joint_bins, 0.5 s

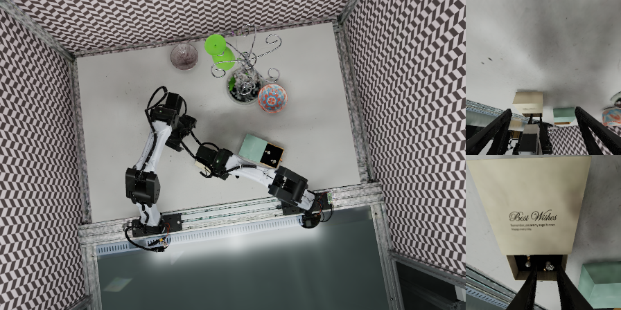R joints 58 112 81 -59 1 5, 192 0 40, 0 0 -100, 79 -61 0, 28. L joints -21 116 96 -74 17 -74, 324 128 87, -19 -25 -95, 81 -59 -1, 94. Camera 82 -18 1495, 10 -1 -99, -14 -99 0

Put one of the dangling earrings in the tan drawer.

128 128 127 129 128 128 78 128 128 128 128 128 128 255
